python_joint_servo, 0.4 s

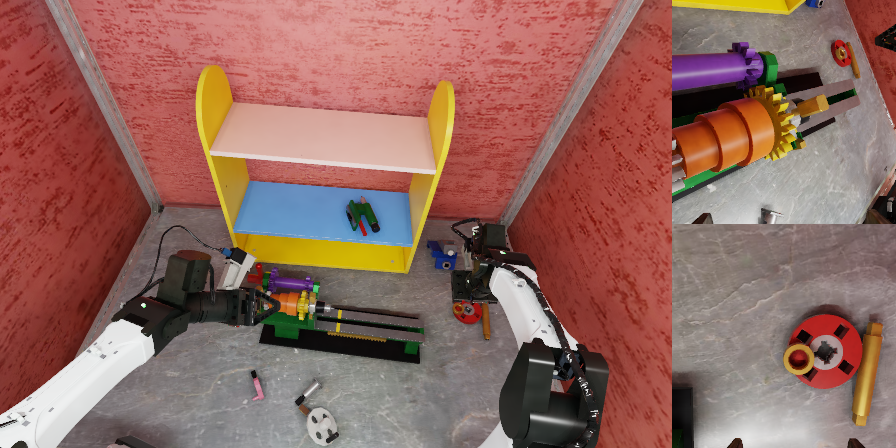R joints -6 100 80 -51 3 -5, 392 -355 137, 32 -10 -94, -4 -100 9, 50. L joints -17 71 52 -25 37 -22, 291 108 213, 37 -75 -55, -36 -66 65, 71. Camera -60 -33 882, 66 0 -75, 4 -100 3
right.servo_j([-0.103, 1.737, 1.388, -0.884, 0.054, -0.087])
right.gripper.move(0.050)
left.servo_j([-0.301, 1.243, 0.910, -0.431, 0.647, -0.380])
left.gripper.move(0.071)

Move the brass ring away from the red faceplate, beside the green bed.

right.servo_j([-0.116, 1.793, 1.417, -0.936, 0.065, -0.077])
left.gripper.move(0.070)
